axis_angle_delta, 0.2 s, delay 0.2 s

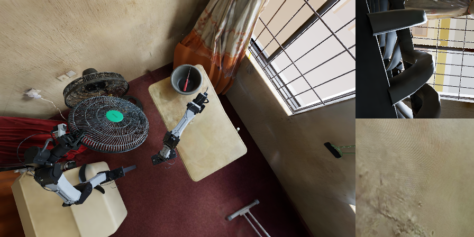R 284 -628 182, 25 -36 -90, -82 -57 -1, 45. L 251 54 555, 45 -88 -14, 9 -11 99, 16. Camera 14 -366 1270, 20 -7 -98, -33 -94 0

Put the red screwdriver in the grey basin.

right position: -16.2 -0.9 0.7; rotation: 0.19 0.05 -0.98 20.0; gripper: 4.6
left position: 0.5 -2.6 -0.7; rotation: -0.52 -0.31 -0.79 2.5; gripper: 0.0
